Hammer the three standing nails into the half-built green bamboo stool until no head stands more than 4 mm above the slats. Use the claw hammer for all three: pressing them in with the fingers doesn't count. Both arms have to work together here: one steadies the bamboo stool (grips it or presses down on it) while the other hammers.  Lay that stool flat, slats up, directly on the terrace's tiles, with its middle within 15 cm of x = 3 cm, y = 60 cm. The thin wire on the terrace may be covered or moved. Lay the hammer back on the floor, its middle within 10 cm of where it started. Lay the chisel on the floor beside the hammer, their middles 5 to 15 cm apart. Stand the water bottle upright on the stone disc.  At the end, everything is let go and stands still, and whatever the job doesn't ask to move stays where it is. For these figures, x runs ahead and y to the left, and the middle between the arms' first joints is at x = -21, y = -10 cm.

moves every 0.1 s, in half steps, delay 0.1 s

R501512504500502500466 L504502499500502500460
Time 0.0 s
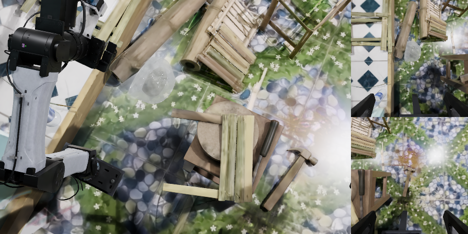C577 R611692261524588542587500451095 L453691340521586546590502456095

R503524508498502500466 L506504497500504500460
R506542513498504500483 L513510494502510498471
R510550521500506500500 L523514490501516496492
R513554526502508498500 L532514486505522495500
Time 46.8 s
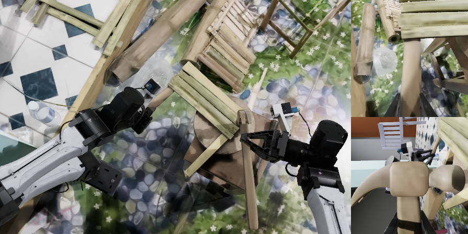C577 R539706286405510530508599493027 L482741316546575547570501429027

L496502501
L496502501
L496502501
L496502501
L496502501
L496502501
L496502501
L496502501
L496502501
hold
R491520498500496500490
R482538493500494500490
R485562495
R492576499
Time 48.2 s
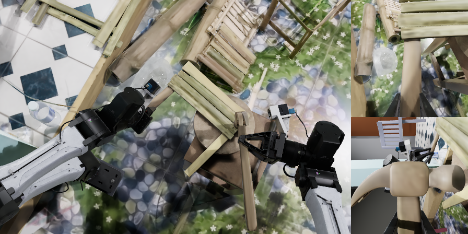C577 R536711285404510528508599491027 L482741316546575547570501429027

R505580507488502502490
R510576508476506502490
R514576508464510503490
R515600505444514504490
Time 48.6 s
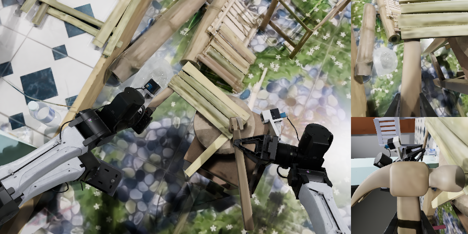C577 R536719285404508525506599492027 L482741316546575547570501429027

R515598505442516503490
R513594504441518501490
R507550503457518496490
R505508503472516493490
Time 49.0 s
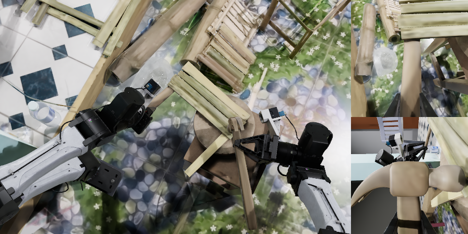C577 R537719285403505522504600494027 L482741316546575547570501429027

R500470502486514492490
R499436504504510491490
R499466508509506492490
R500504510511502494490
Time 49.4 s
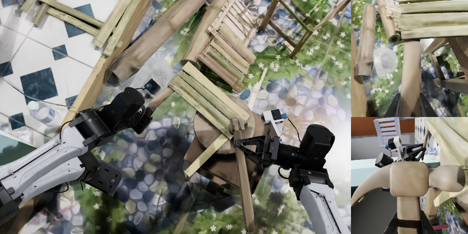C577 R536715284404509526506599491027 L482741316546575547570501429027

R504548509493506497490
R508572509475510498490
R509584506463512499490
R512582508457514500490
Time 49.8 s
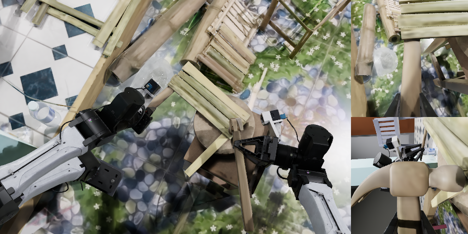C577 R536719284404509526506599490027 L482741316546575547570502429027

R516604507441518499490
R517626505427522499490
R515620503426524497490
R514612501428524495490
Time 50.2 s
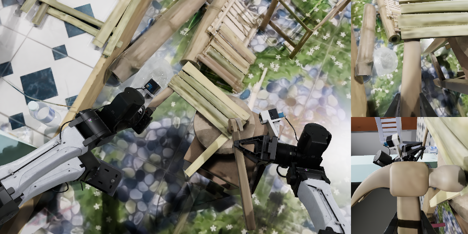C577 R536722285403506523504599490027 L482741316546575547570502429027

R511570502444522494490
R508538501458520493490
R507506503470518493490
R502478502484514493490
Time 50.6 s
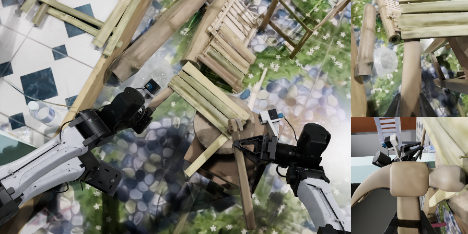C577 R537721285403508525505599487027 L482741316546575547570502429027

R501450504501508494490
R499422506519502494490
R517428525521504494490
R535444544519510494490
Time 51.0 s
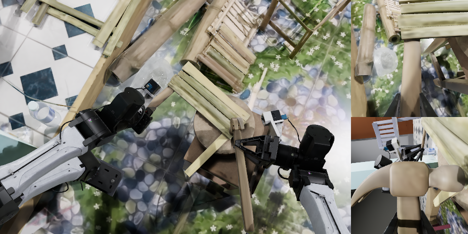C577 R537715285404510527507599488027 L482741316546575547570502429027

R534496539511510496490
R527542524504508499490
R519576515484508501490
R516588509470510503490
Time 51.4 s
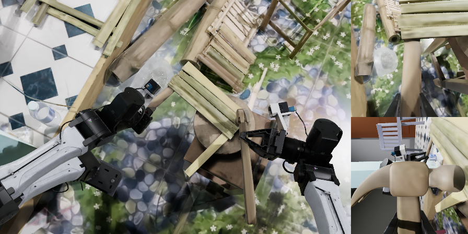C577 R539717289405510530507599490027 L482741316546575547570502429027

R520586509460512505490
R522600510444516506490
R522598508442518505490
R518594509441520501490
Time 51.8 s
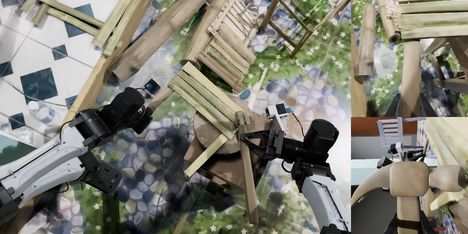C577 R540719288403505526503600494027 L482741316546575547570502429027

R512550510455520496490
R508510509470518493490
R504470509486516492490
R501436508504512489490
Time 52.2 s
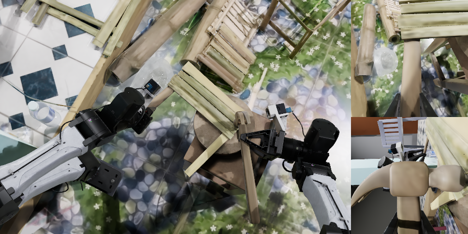C577 R541718289404507528504599489027 L482741316546575547570502429027

R504466509509508492490
R504502509513504494490
R506546509495506497490
R508572509477510498490
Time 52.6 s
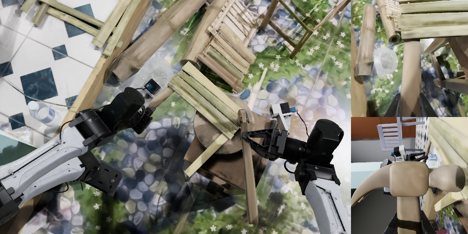C577 R541716289405509530506599491027 L482741316546575547570502429027

R510584508464512501490
R512586508458514502490
R515608505442518503490
R517628503427522501490
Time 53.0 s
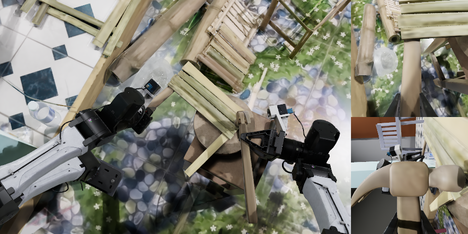C577 R541719289404507528505600492027 L482741316546575547570502429027

R514624501423524502490
R514618501425524500490
R512574500442522496490
R508540501457520496490
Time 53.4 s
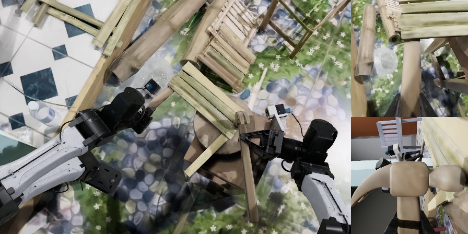C577 R541722289404506527504600491027 L482741316546575547570502429027

R506508501468516494490
R502478502482514493490
R501450504499508494490
R501422508517502493490
